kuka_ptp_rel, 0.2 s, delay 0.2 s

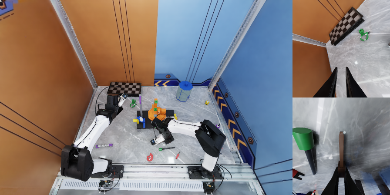R joints 51 106 65 -53 7 -64, 208 -86 17, 6 -14 -99, 91 41 0, 12. L joints -12 76 58 -23 -17 37, 385 280 204, 77 14 -63, -36 -72 -60, 20. Camera -131 52 897, 64 1 -77, 1 -100 -1

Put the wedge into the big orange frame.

R: PTP_REL {A1 -2.01, A2 -3.93, A3 3.05, A4 -6.81, A5 -0.83, A6 1.03}
R: GRIP(0.0)
L: GRIP(18.9)
